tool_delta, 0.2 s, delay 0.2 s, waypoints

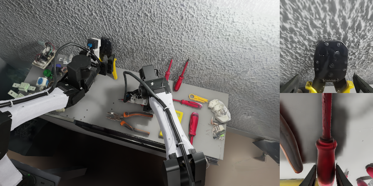R 58 725 223, 7 99 10, 18 -11 98, 31. L -156 614 415, 28 32 90, 95 1 -30, 88. Camera 750, 0 93 36, 100 0 0

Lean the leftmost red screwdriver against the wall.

R504514459494507508469 L517484446501492500501
